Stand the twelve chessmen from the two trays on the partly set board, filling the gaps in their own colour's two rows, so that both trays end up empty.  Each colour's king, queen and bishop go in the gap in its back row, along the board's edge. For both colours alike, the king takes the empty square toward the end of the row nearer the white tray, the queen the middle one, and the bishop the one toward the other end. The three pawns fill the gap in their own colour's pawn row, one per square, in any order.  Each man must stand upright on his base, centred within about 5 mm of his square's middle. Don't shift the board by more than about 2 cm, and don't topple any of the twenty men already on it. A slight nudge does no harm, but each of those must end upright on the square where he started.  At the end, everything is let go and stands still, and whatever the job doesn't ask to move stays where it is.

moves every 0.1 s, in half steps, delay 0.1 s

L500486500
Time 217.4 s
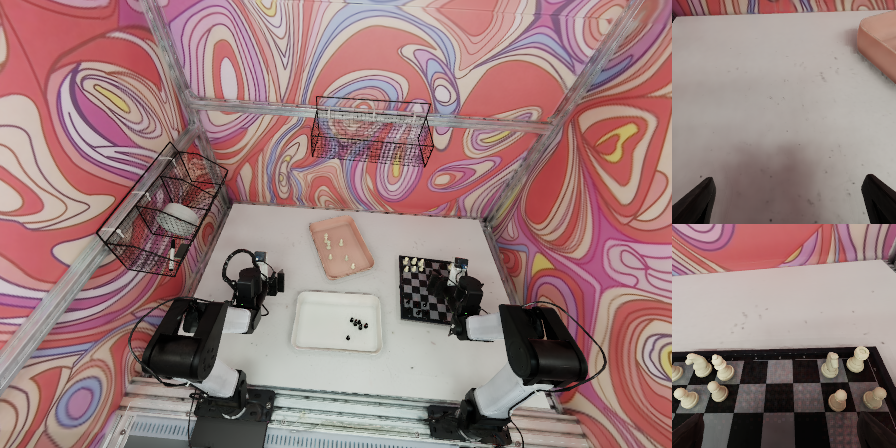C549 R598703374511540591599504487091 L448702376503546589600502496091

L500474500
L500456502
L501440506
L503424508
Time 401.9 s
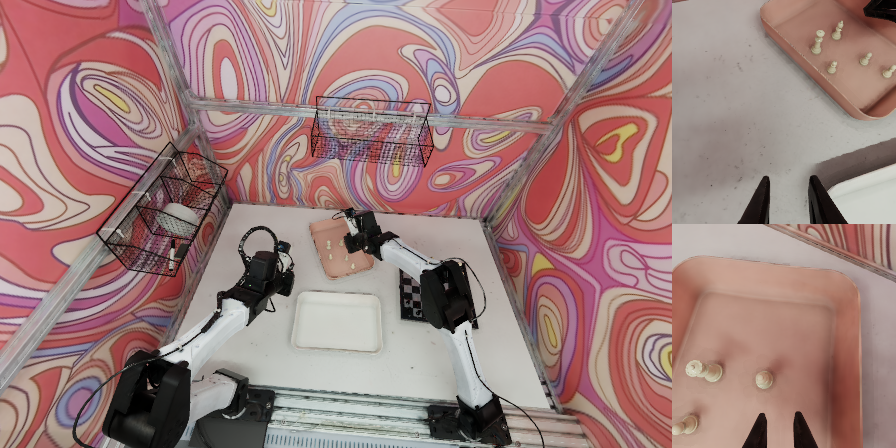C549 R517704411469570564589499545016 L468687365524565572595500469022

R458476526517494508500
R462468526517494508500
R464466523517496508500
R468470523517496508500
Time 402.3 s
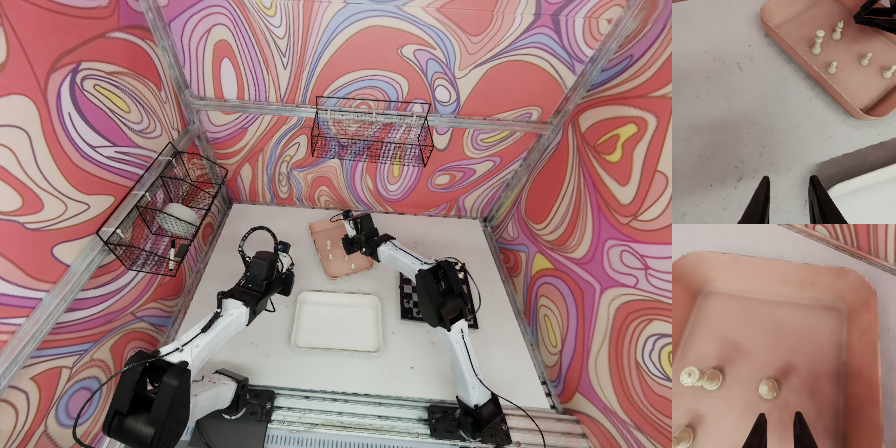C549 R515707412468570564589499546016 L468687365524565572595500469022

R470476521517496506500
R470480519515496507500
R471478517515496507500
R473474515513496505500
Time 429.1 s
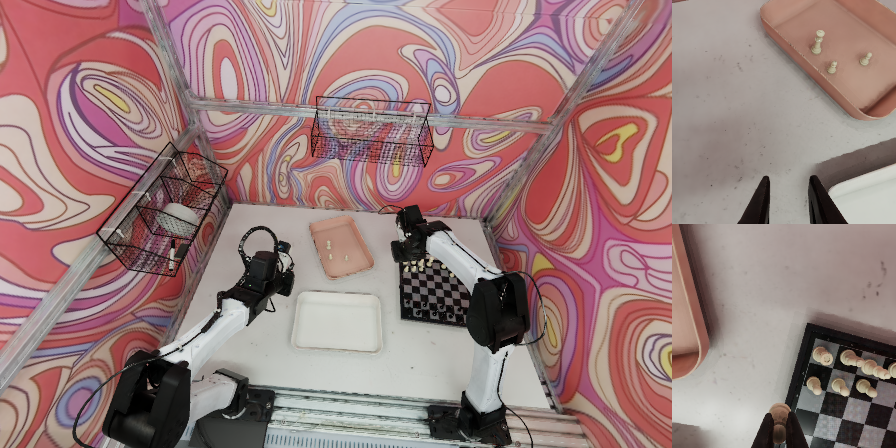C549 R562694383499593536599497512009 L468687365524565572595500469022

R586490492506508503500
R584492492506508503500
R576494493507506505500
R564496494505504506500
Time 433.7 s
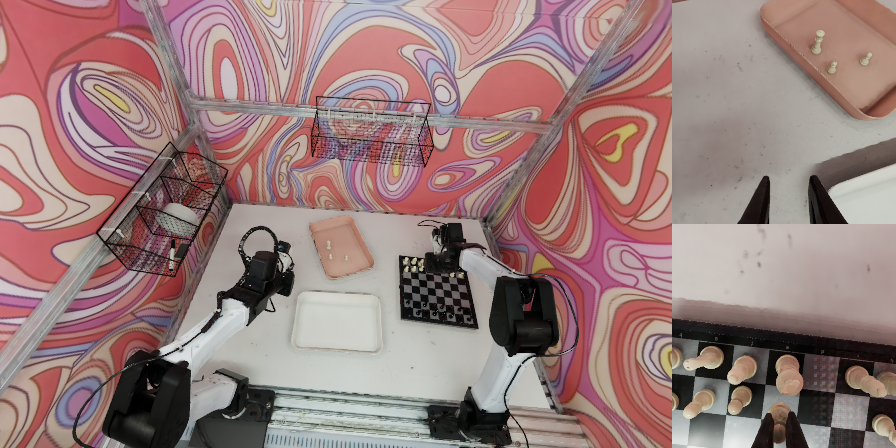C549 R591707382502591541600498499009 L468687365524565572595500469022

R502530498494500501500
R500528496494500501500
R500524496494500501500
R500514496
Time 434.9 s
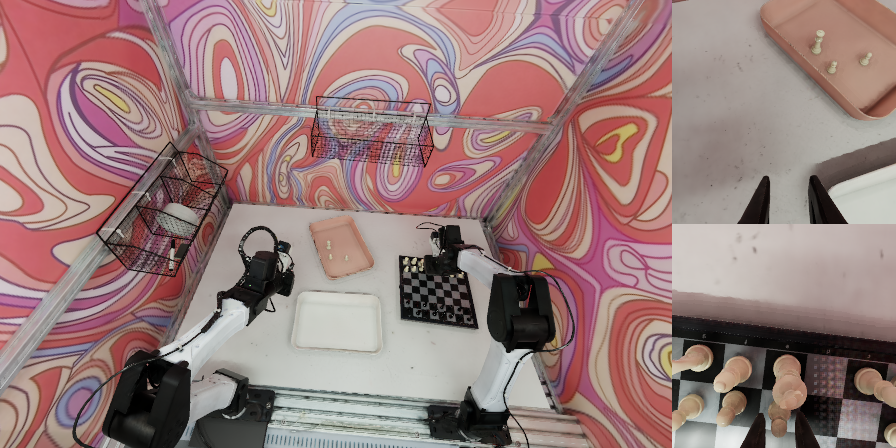C549 R591711381502592538600499499018 L468687365524565572595500469022

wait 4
R500482502
R500468502
R500450502
R500438500
R496418498
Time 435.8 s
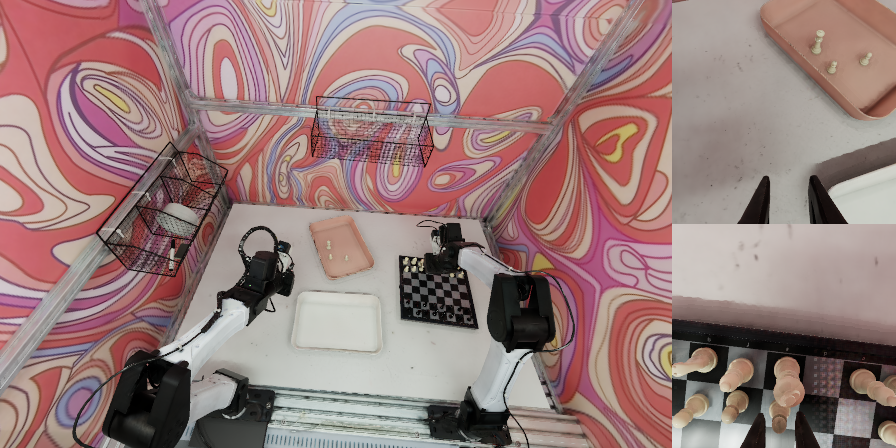C549 R591709382502592538600499499018 L468687365524565572595500469022

R491398495502498500500
R464400503508492499500
R436412508512488499500
R422436507512486499500
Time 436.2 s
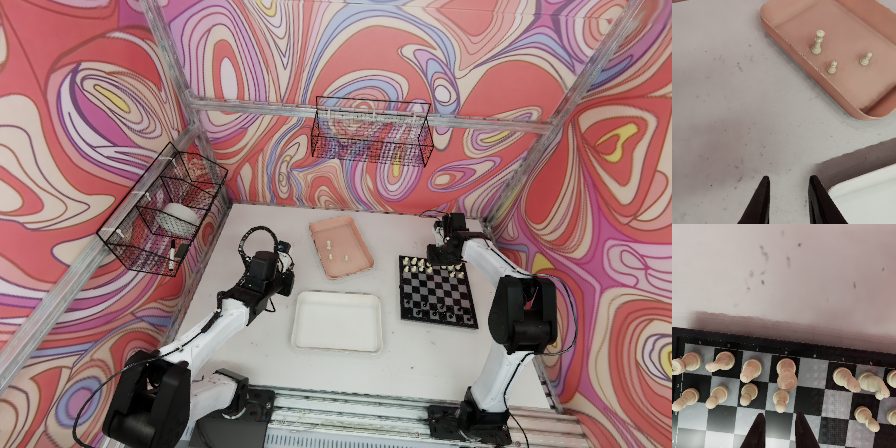C549 R590699384501592540600499500018 L468687365524565572595500469022

R411456510512484499500
R413464518514486501500
R414466526518488502500
R440468528518494502500
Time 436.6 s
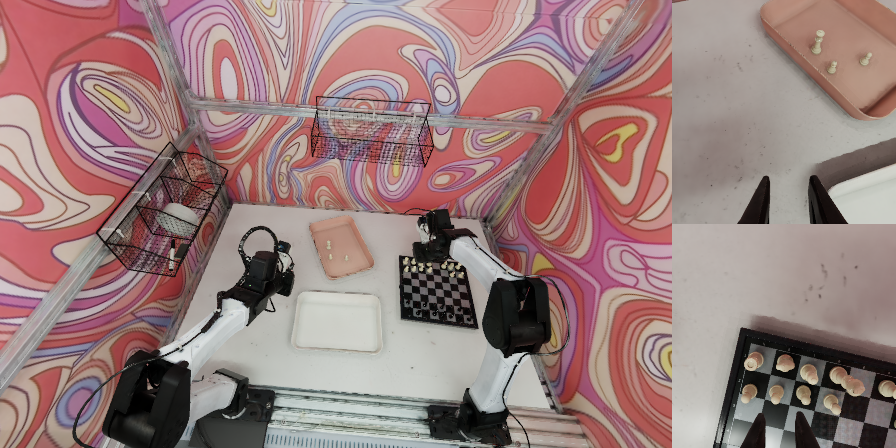C549 R576696385496591542599499511018 L468687365524565572595500469022

R439474532518494502500
R433480536518492502500
R417484542520490502500
R431486533518492500500
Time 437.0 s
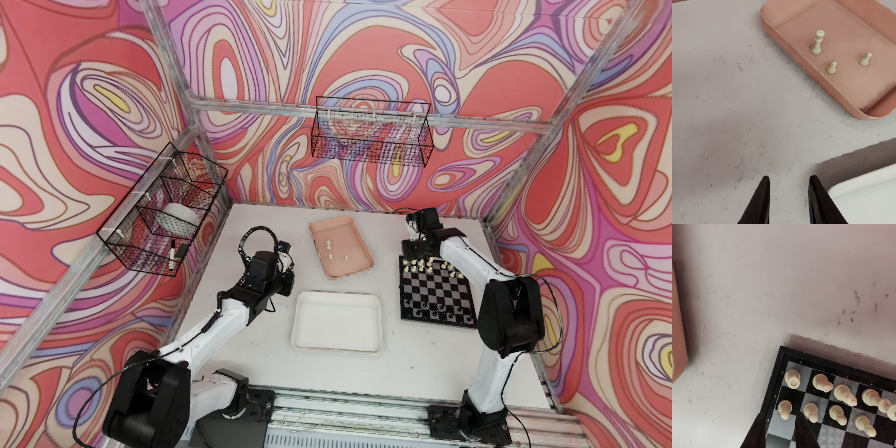C549 R566694389492588547598499517018 L468687365524565572595500469022

R431484533518492502500
R431480539520494502500
R418480544522492504500
R431482537518494502500
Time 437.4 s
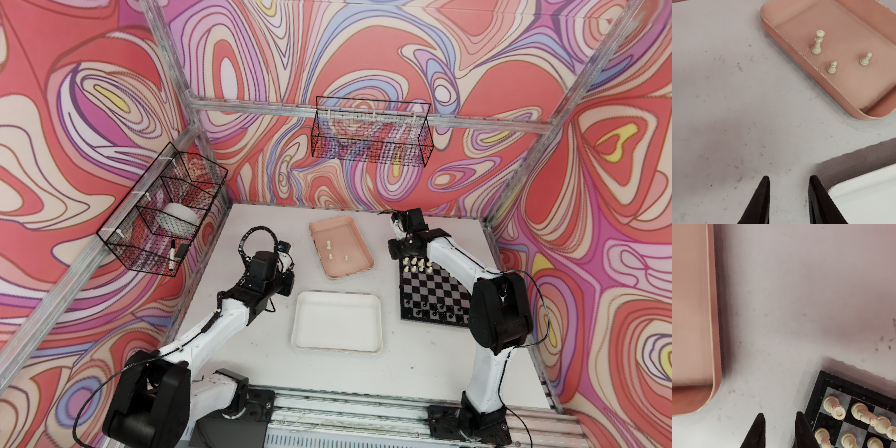C549 R555695392488585551597499524018 L468687365524565572595500469022

R429482535518492504500
R427480539520492504500
R416478544523490506500
R429480533518492504500
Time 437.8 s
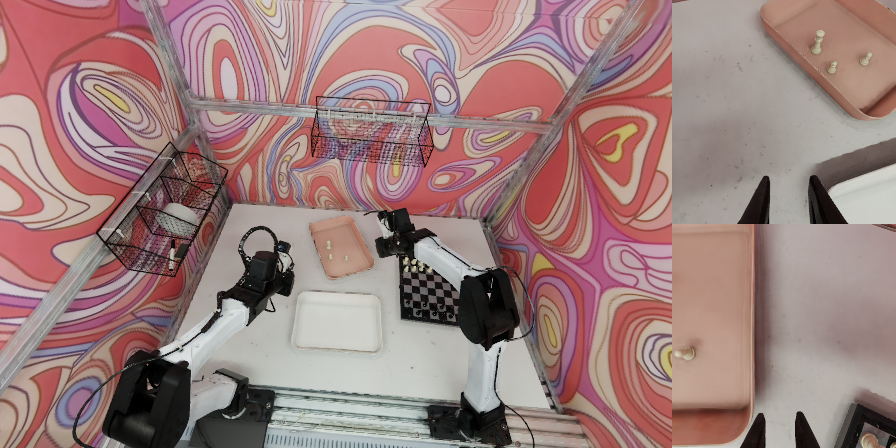C549 R544696396483582555595499531018 L468687365524565572595500469022

R427478533519492506500
R425476535521490506500
R412476542523488508500
R425478531519490506500
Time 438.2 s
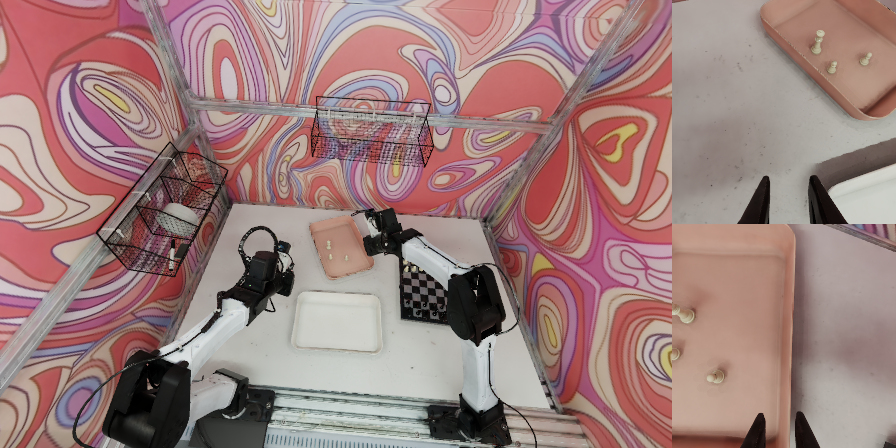C549 R533696400478579558593499537018 L468687365524565572595500469022

R423478531519490506500
R419476534521488508500
R405474539523486510500
R424476529519488508500
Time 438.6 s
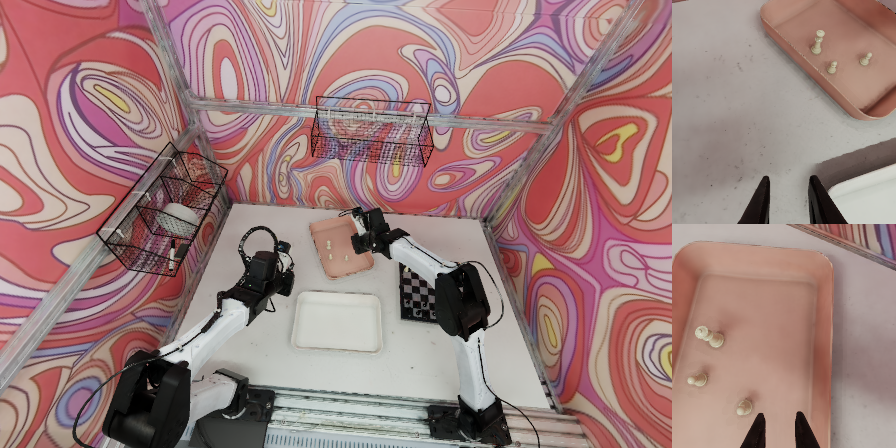C549 R522697404473575561591499542018 L468687365524565572595500469022

R422482527519486508500
R424484527519488508500
R421484531519488510500
R430486523517488508500
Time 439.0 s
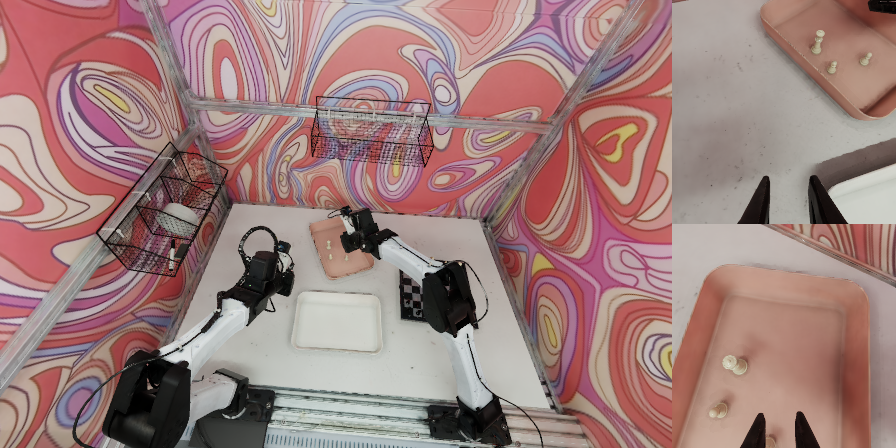C549 R513699408468571563588498547018 L468687365524565572595500469022

R439488516515490509500
R451488515515492507500
R457488516515494509500
R459488514513494507500
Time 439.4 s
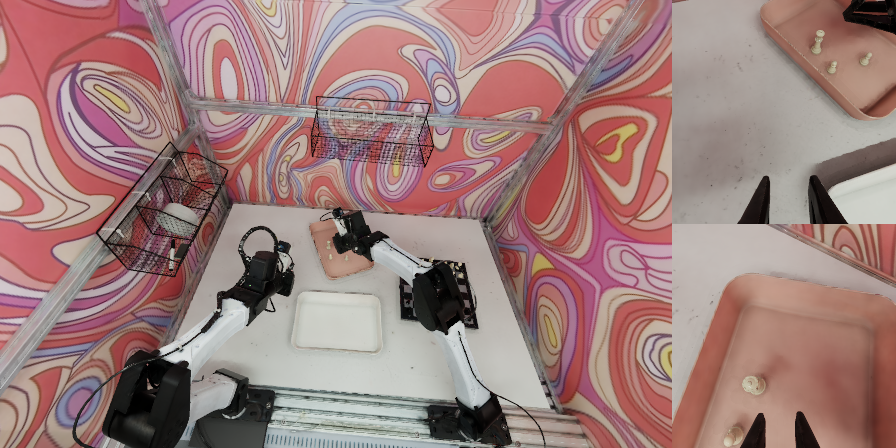C549 R506702410465569563586498550018 L468687365524565572595500469022

R461486514513494507500
R465478511513494507500
R469480509511494507500
R470482507511496507500
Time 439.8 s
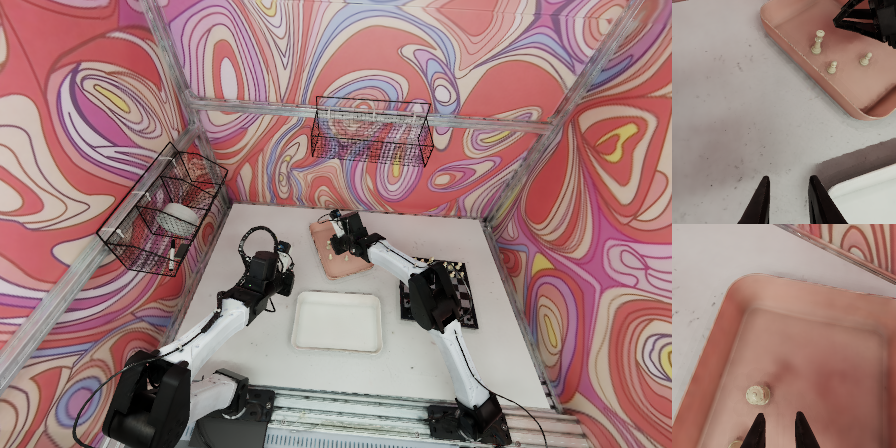C549 R504704410463568563586498552018 L468687365524565572595500469022

R473488509511496507500
R474490506511496507500
R474488504509496505500
R478488502509498505500
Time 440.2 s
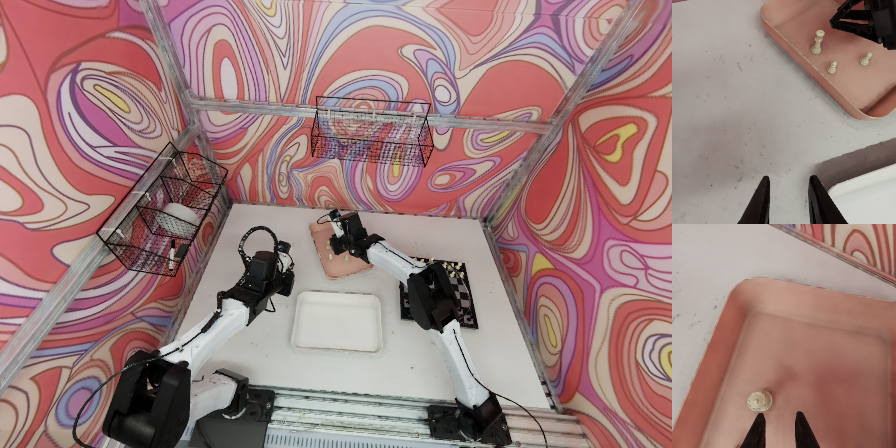C549 R503705411462567564585498552018 L468687365524565572595500469022

R478490502506498503500
R478488502506498503500
R480488500506498503500
R480484502506498503500
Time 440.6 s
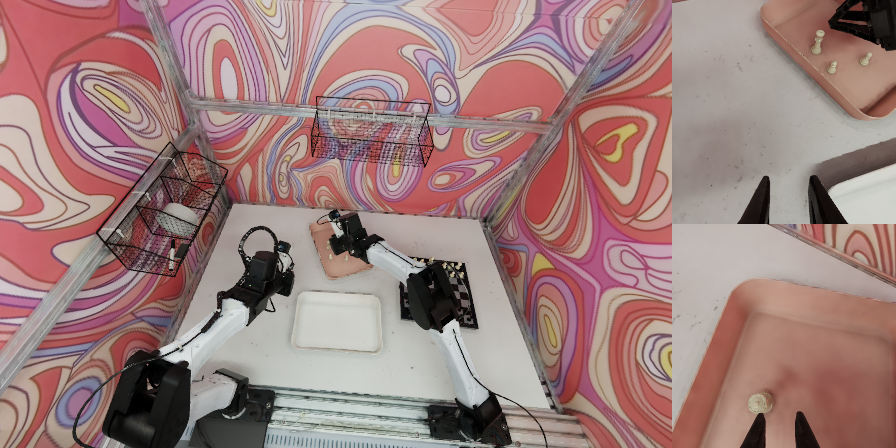C549 R503705411462567564585498553018 L468687365524565572595500469022

R482482502509498505500
R488484503506500503500
R496488504
R502494504
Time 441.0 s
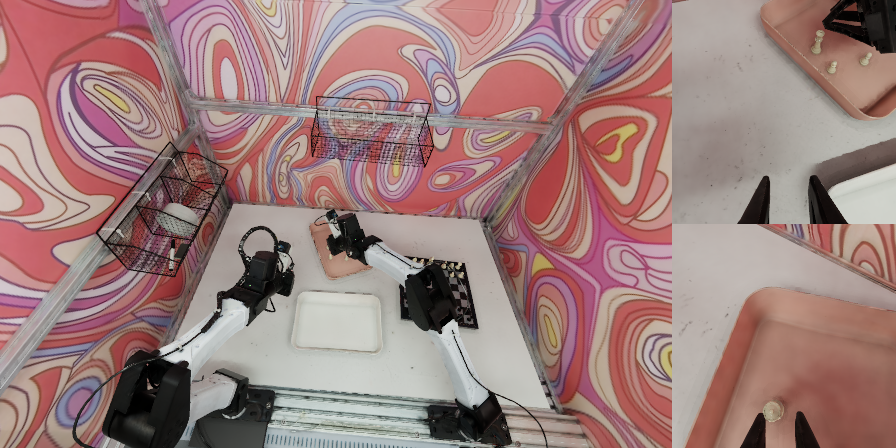C549 R500704411460564565584498554018 L468687365524565572595500469022

R504496502
R502496502
R502496502
R502496502
R502496502
hold
R502498502
R502498500
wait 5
R494508505500500500506
R485518509500500500506
R485518507
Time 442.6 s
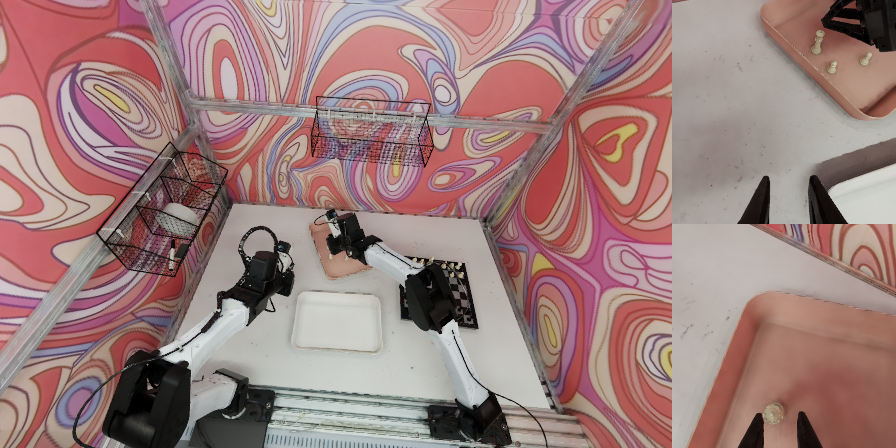C549 R499703412459563566584498554021 L468687365524565572595500469022

R488540501
R491552495494500497500
R491554495
R489546495
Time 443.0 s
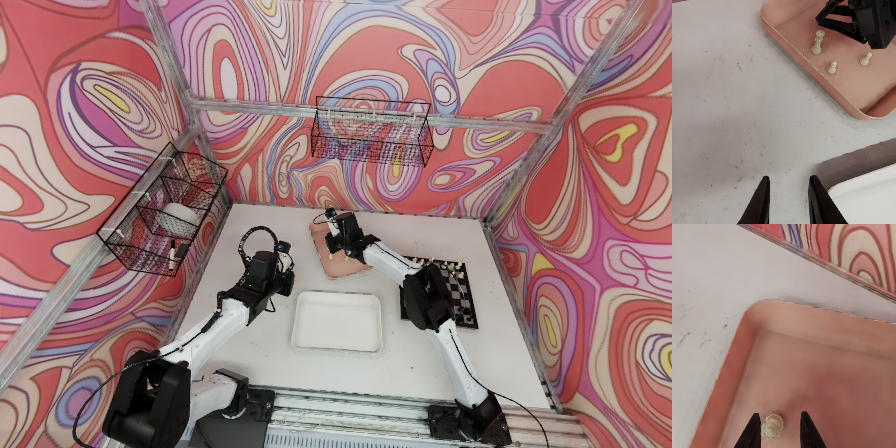C549 R499704413460563566585498553023 L468687365524565572595500469022

R489536495
R490530497
R490532497
R492538497
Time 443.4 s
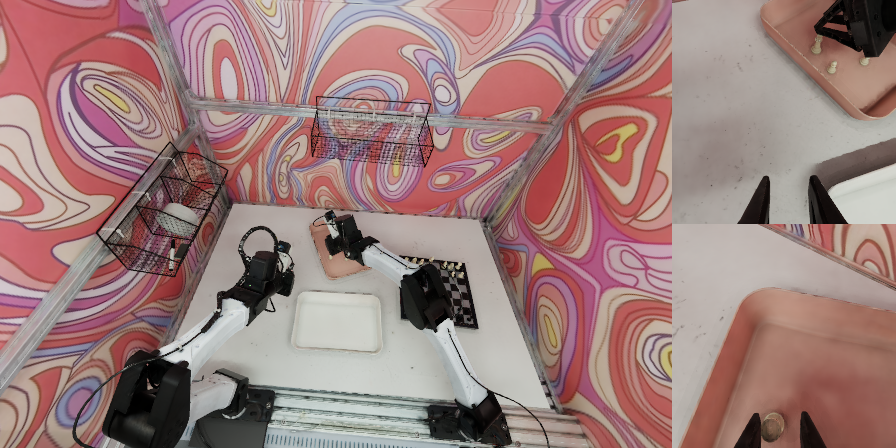C549 R499707413460563566585498553023 L468687365524565572595500469022

R491544495
R493542493
R493540491
R493536491
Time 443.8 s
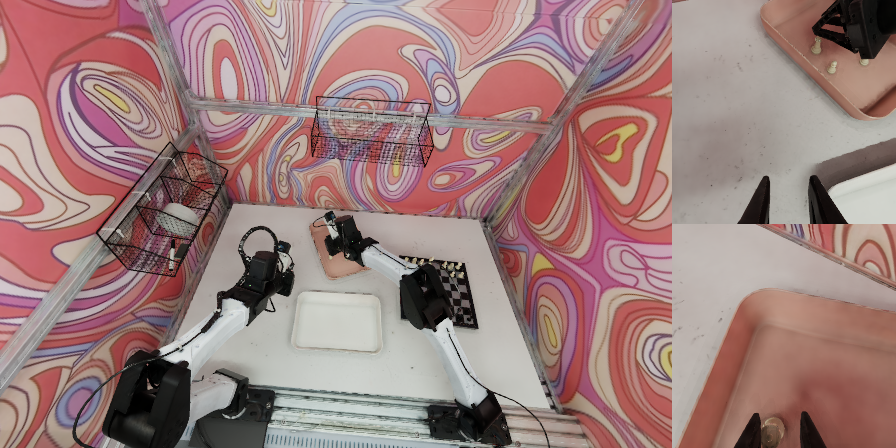C549 R498708414460563567585498553023 L468687365524565572595500469022

R495536490
R495536490
R495538488
R497536488
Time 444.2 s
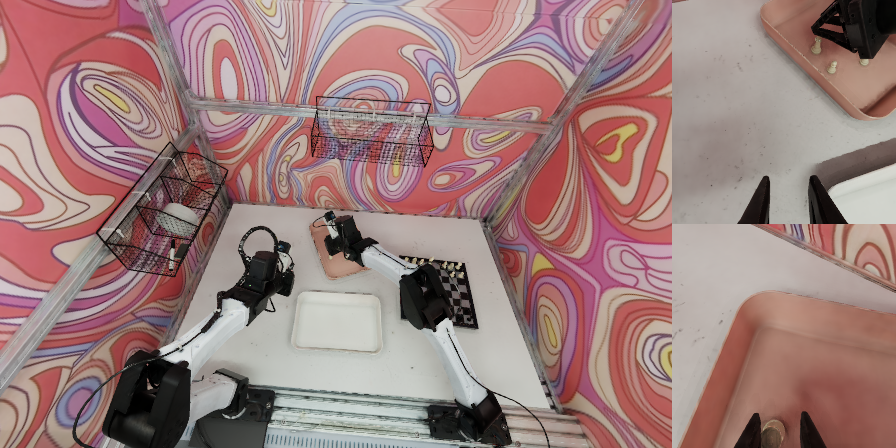C549 R498708414459562567585498553023 L468687365524565572595500469022

R497528490
R500512496
hold
R502494504
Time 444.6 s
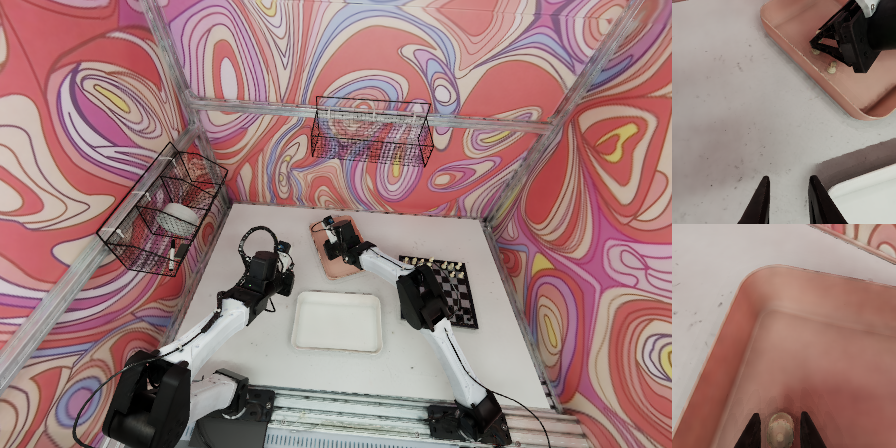C549 R497713412460564565584498554023 L468687365524565572595500469022

R502496502
R502496502
R502496502
R502496502
hold
R502496502
R502496502
R502496502
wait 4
R500498500500500500495
R500498500500500500495
R500496500500500500494
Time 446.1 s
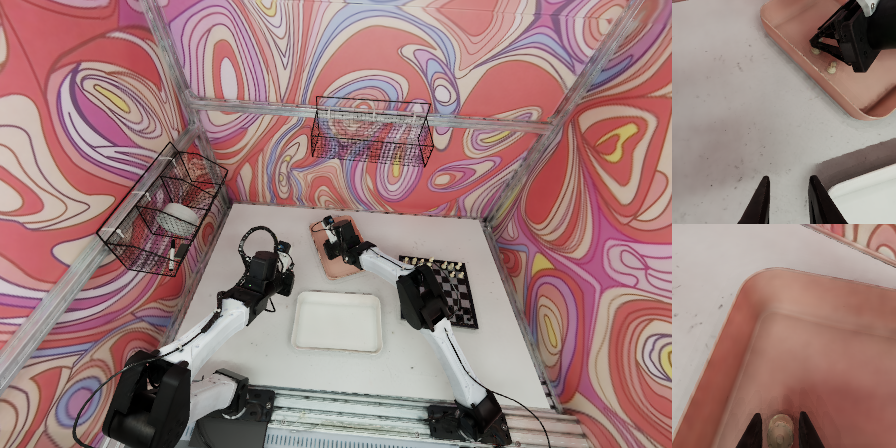C549 R497713413460564565584498554020 L468687365524565572595500469022

R500498500500500500494
R500498500500500500494
R500498500500500500495
R500498500500500500495
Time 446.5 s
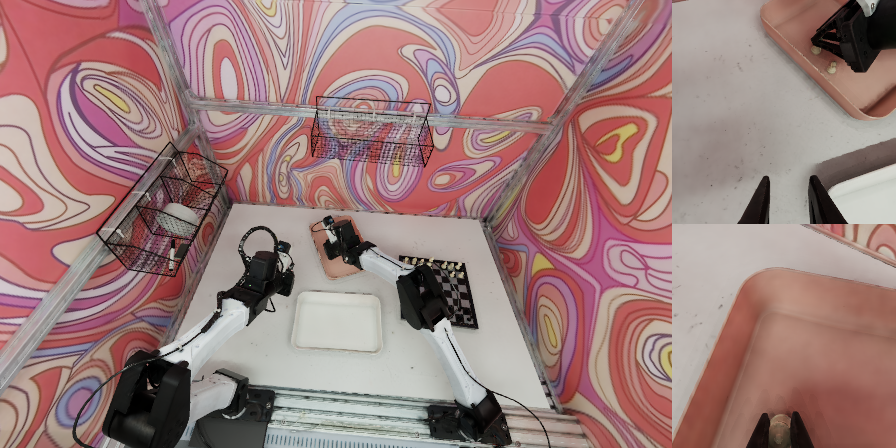C549 R497713413460564565584498554013 L468687365524565572595500469022

R500498500500500500495
R500498500500500500495
R500498500500500500507
hold
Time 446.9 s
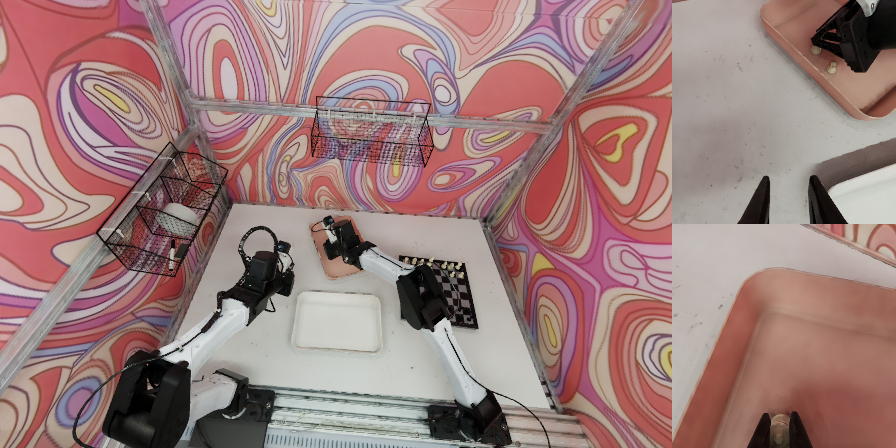C549 R497713413460564565584498554012 L468687365524565572595500469022

R500484500
R500470500
R500452500
R498432500
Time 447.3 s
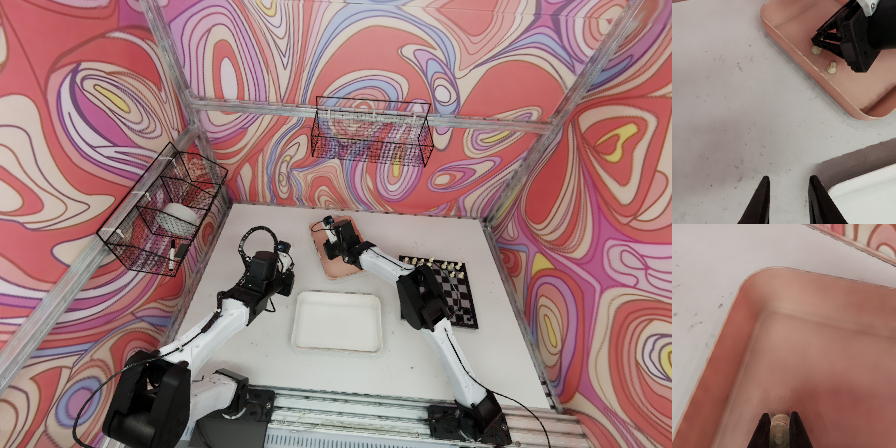C549 R497713412460565565584498554012 L468687365524565572595500469022

R504400500
R508372501506502503500
R542362494506508503500
R569362488509512505500
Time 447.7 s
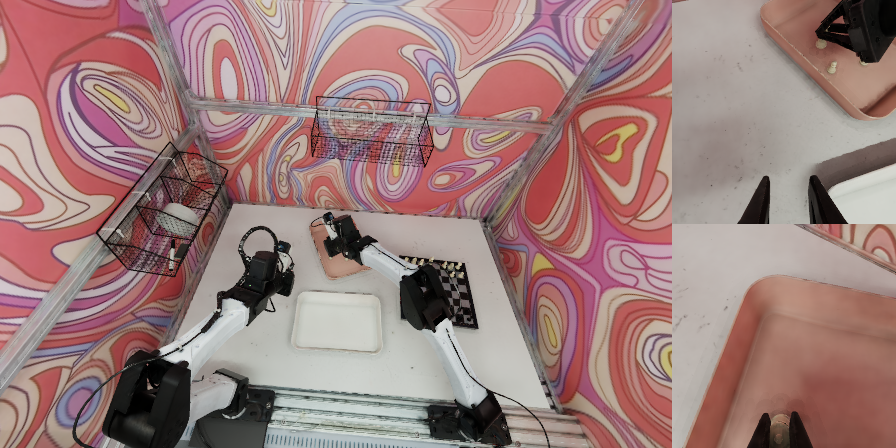C549 R498706411461567563584498554012 L468687365524565572595500469022

R591396482506516503500
R605440480504520502500
R599474485502520502500
R591488484504520502500
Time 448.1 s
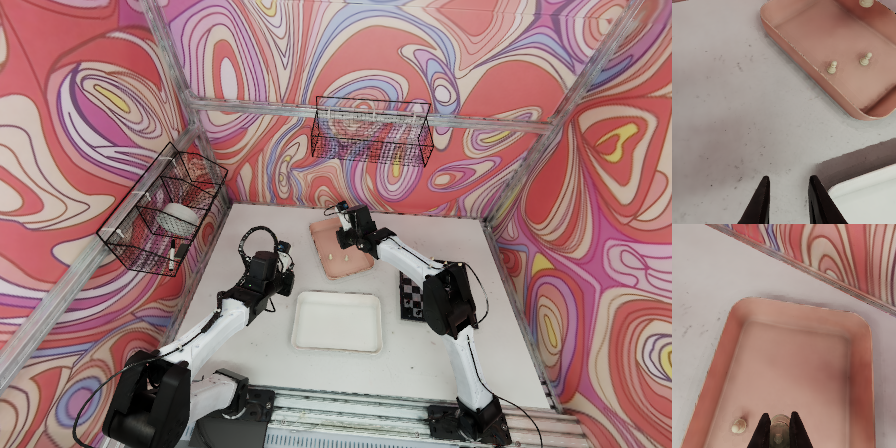C549 R511692408466566567588498547012 L468687365524565572595500469022

R587480486506518503500
R585464490513518505500
R588452494515520507500
R588454494515520507500
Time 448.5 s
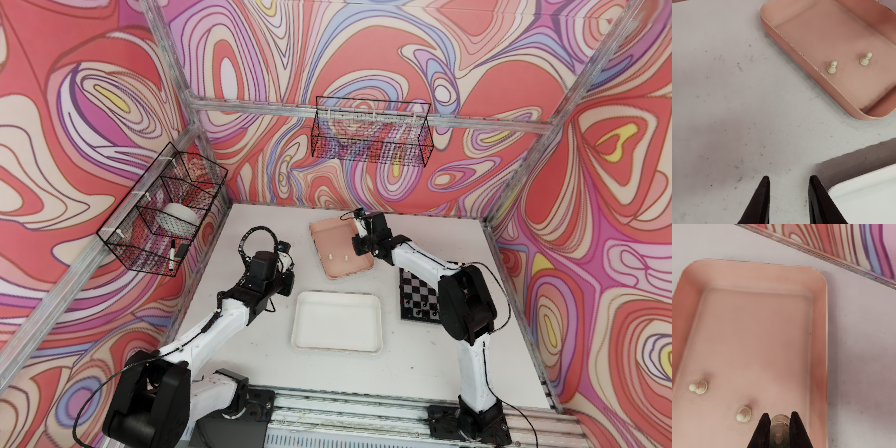C549 R526695403473569567592498539012 L468687365524565572595500469022

R588460492513520507500
R587468490513518505500
R589472488513518505500
R589472488510518503500
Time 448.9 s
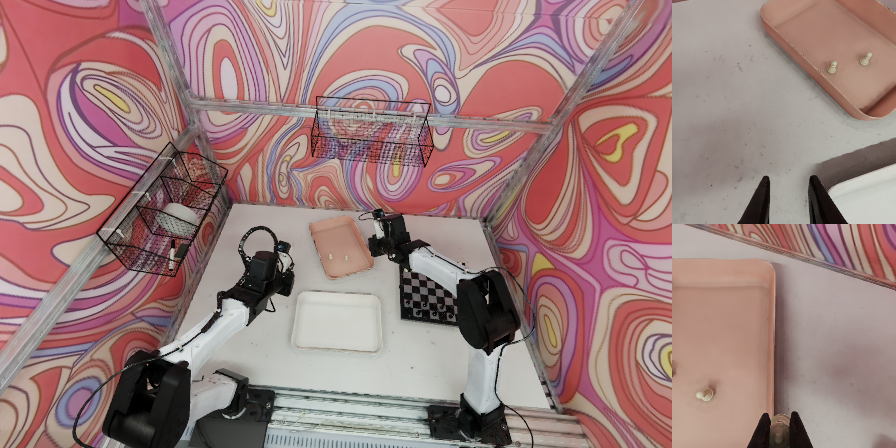C549 R540693400479568571595498530012 L468687365524565572595500469022

R589472488510518503500
R589470488512518503500
R589474484510518503500
R589476484510518503500
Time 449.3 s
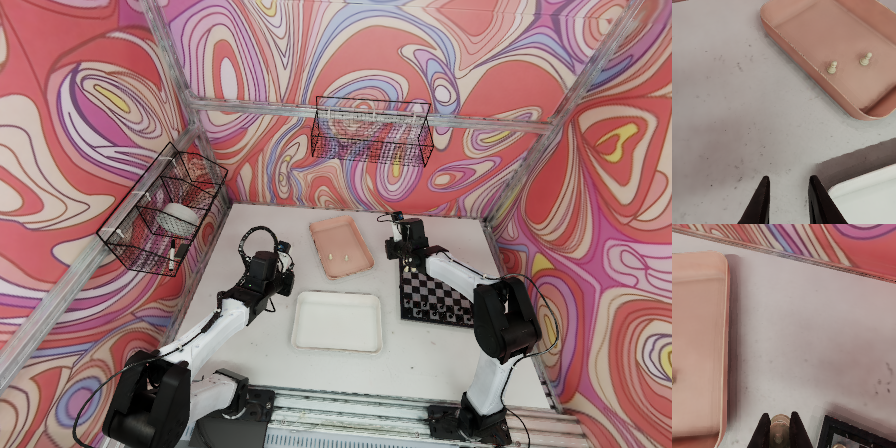C549 R555692397486567573598498520012 L468687365524565572595500469022

R587478486510518501500
R587480484510516501500
R587480482510516501500
R589482482508516501500
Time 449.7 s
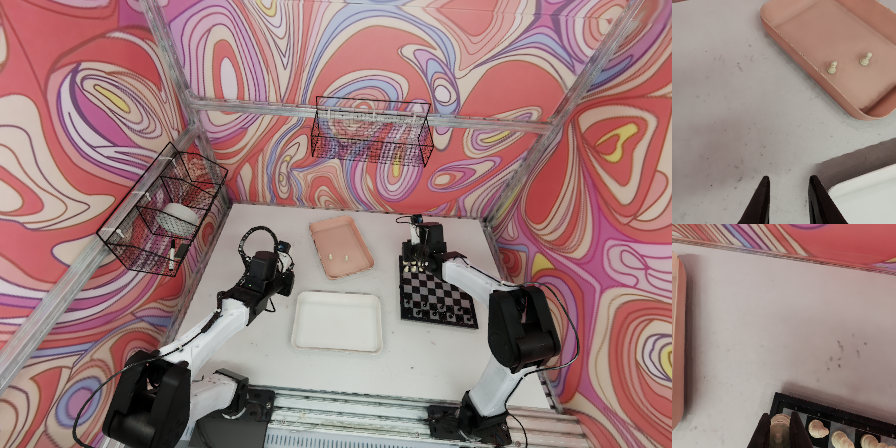C549 R570691394494567574599498510012 L468687365524565572595500469022

R585480482508514501500
R581484482508514501500
R571490483508510499500
R559494485508508499500
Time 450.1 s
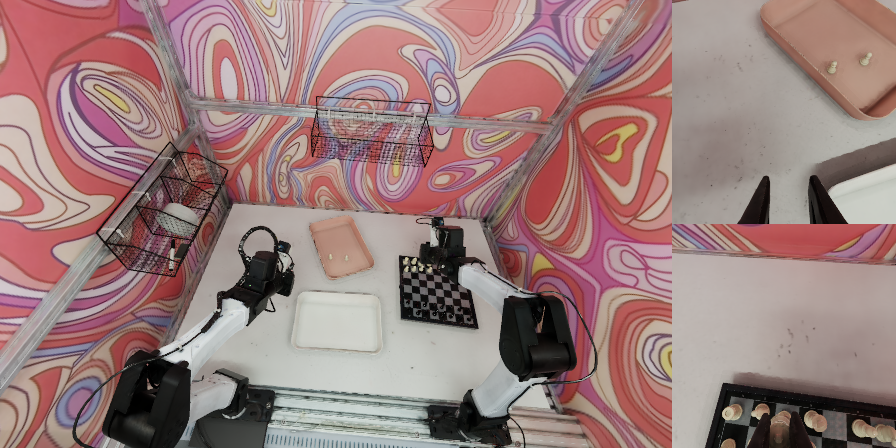C549 R585691391503566575600498498012 L468687365524565572595500469022

R541492490508502499500
R530494493508500499500
R524494496508500499500
R522498496508500499500
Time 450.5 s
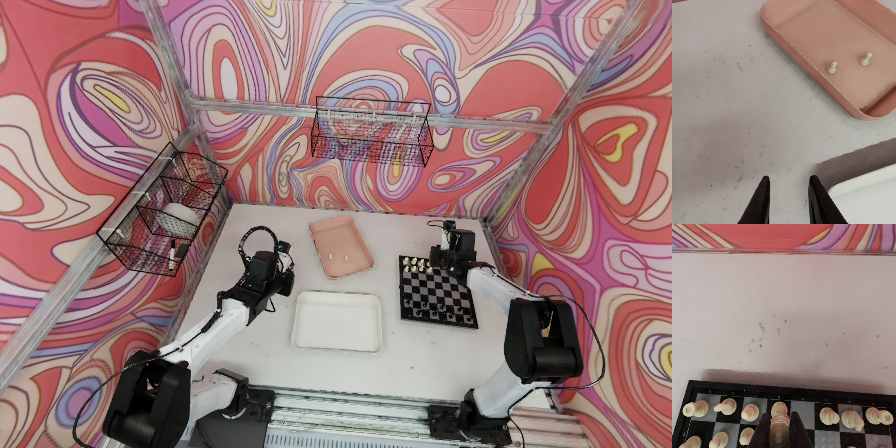C549 R593692389507566574600498493012 L468687365524565572595500469022

R518498496508498499500
R516496497508498499500
R508492499508496499500
R506494499508496499500
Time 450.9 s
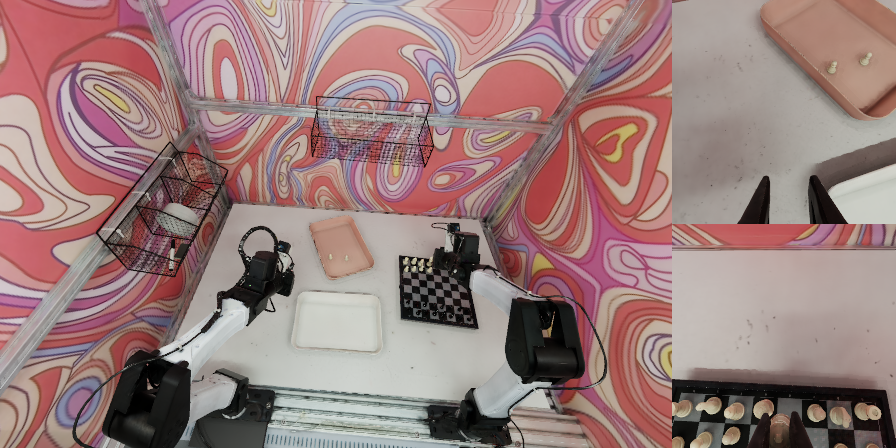C549 R596694388508566574600498491012 L468687365524565572595500469022

R504500500508496499500
R504504500508496499500
R504504500506496499500
R502498502506496499500
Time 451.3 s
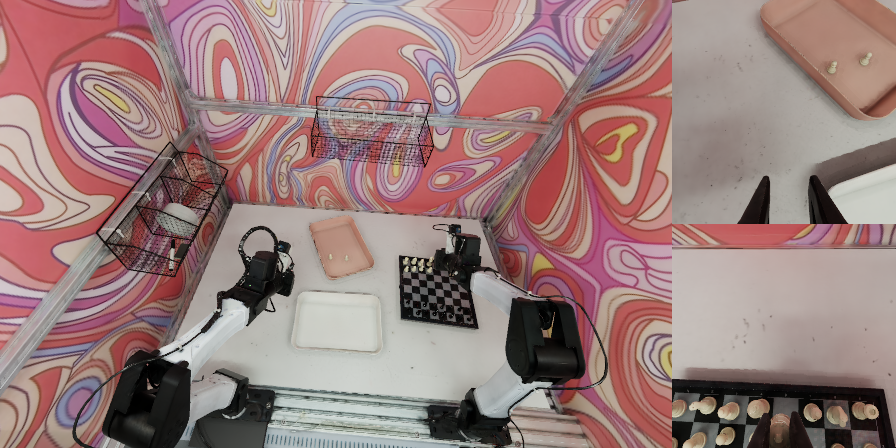C549 R597695387508566575600498491012 L468687365524565572595500469022

R500498502506496499500
R498498500506496499500
hold
hold
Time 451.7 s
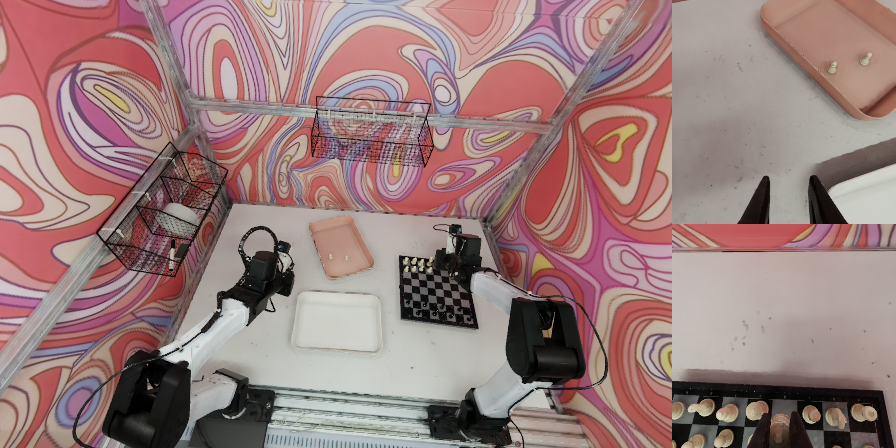C549 R598695387508565576600498491012 L468687365524565572595500469022

hold
R500494502
R500494502
R500496502
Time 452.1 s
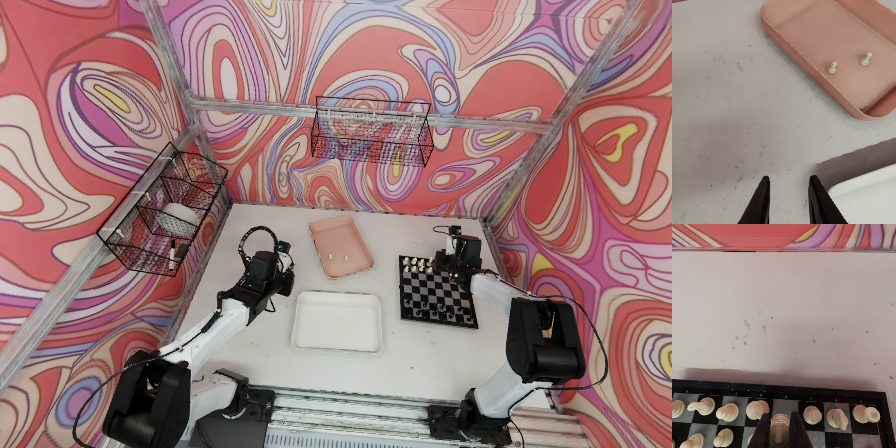C549 R597695387507564577600498492012 L468687365524565572595500469022

hold
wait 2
R502510502
R505524506
R507540507
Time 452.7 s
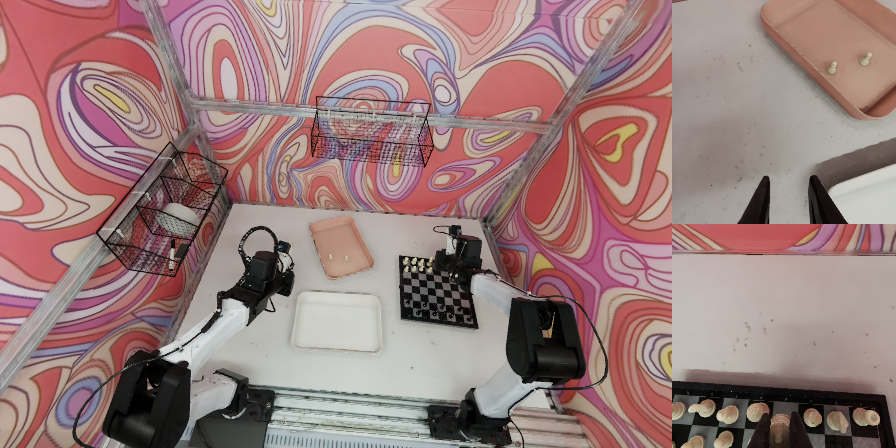C549 R597695388507563577600498492012 L468687365524565572595500469022

R507554509
R505556508
R501556506494500501500
R499548506
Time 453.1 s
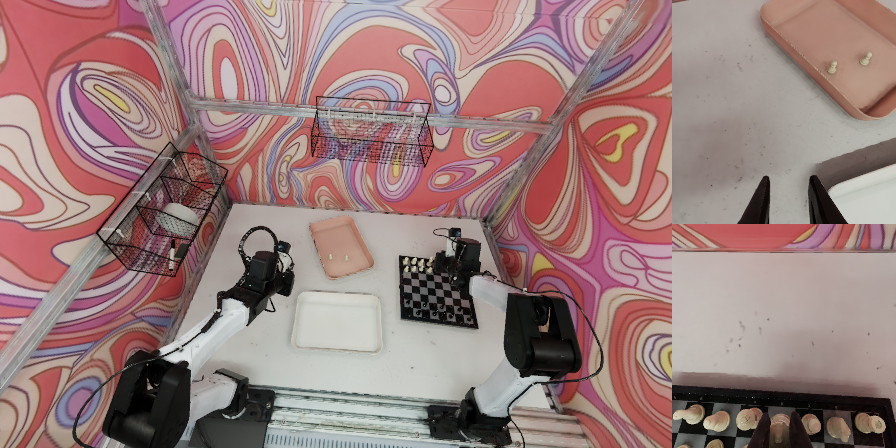C549 R599699389507562578600498492012 L468687365524565572595500469022

R498546504
R500544500
R500542500
R498542500
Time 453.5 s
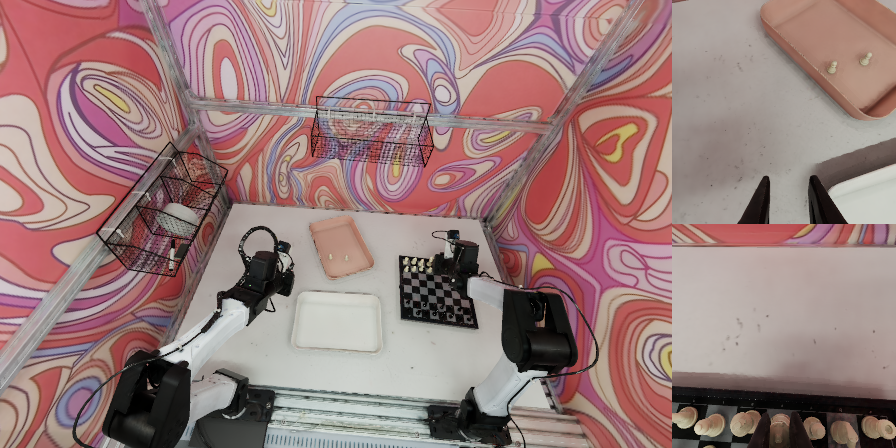C549 R599701389507562578600498492012 L468687365524565572595500469022

R500544500
R500546498494500501500
R500544498494500501500
R500538498494500501500
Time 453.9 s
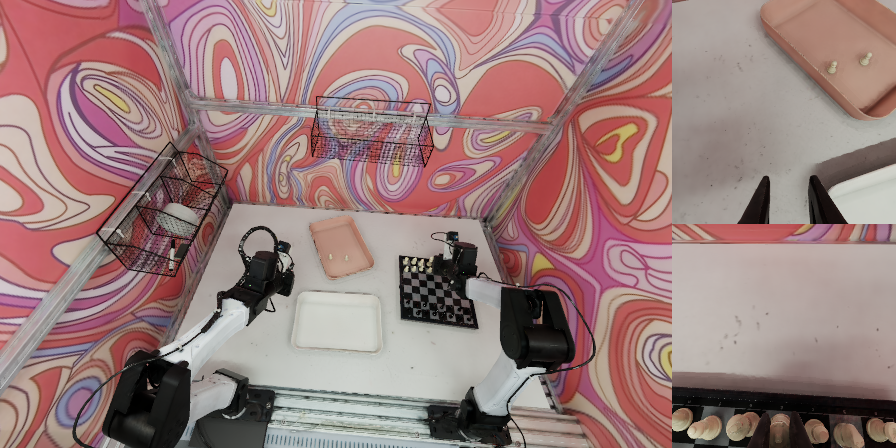C549 R599704390507561579600498492012 L468687365524565572595500469022

R500534498494500501500
R500530498494500501500
R500532498492500501500
R500534496492500501500
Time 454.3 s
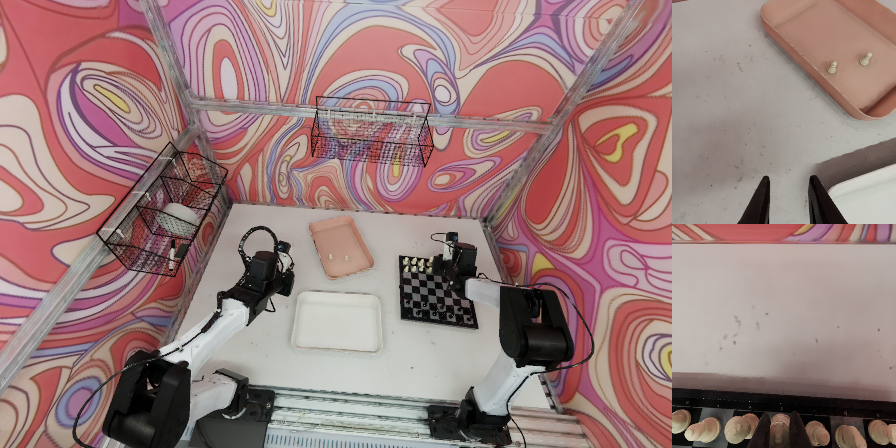C549 R599704390507561579600498492012 L468687365524565572595500469022

R500534496492500501500
R500526496494500501500
R500514498
R500504500
